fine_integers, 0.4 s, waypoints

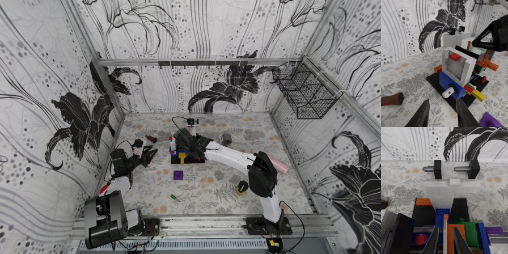R 397 56 188, 82 3 -57, 2 -100 -2, 21. L 326 257 172, 73 -65 -20, -66 -75 4, 33. Camera -129 58 895, 64 0 -77, -1 -100 -1
39730,5635,18774,-27556,-43,-14470,2101,32582,25686,17219,19942,-7198,16104,3317

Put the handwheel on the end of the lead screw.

34184,5422,20653,-27790,-586,-13618,2100,31666,32729,16075,23099,-4186,16222,5694
